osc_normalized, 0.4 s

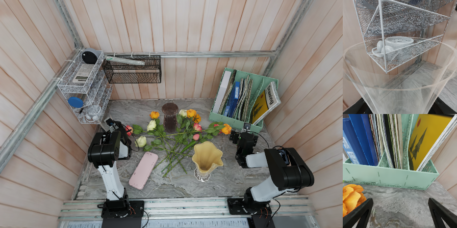R 371 -366 95, 85 -41 -32, -39 -91 13, 92. L 421 442 124, 70 71 -2, 71 -70 -1, 69. Camera -130 68 895, 63 -1 -77, -2 -100 -1

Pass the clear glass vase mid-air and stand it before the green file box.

[0.000, 0.000, 0.000, 0.000, 0.000, 0.000, -1.00, 0.002, 0.001, 0.012, 0.004, -0.003, 0.002, -0.36]
